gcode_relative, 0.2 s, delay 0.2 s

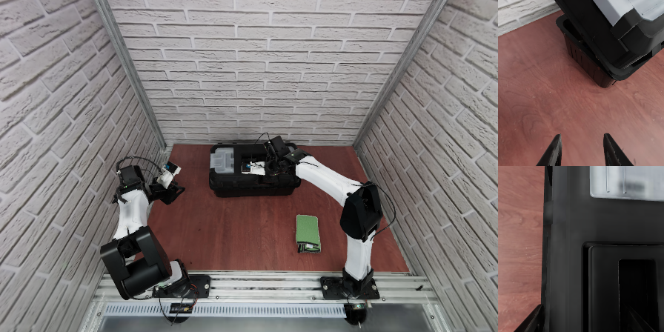R 398 34 184, 32 52 -79, 91 5 41, 69. L 327 353 184, 63 -44 -64, -57 -82 0, 39. Camera -129 75 878, 64 -1 -77, 0 -100 2

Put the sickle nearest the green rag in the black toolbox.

T1 G91 G1 X3.9 Y-0.3 Z-1.8 A0.2 B2.3 C-0.1 S37.6
T2 G91 G1 X0.0 Y0.0 Z0.0 A0.0 B0.0 C0.0 S39.9
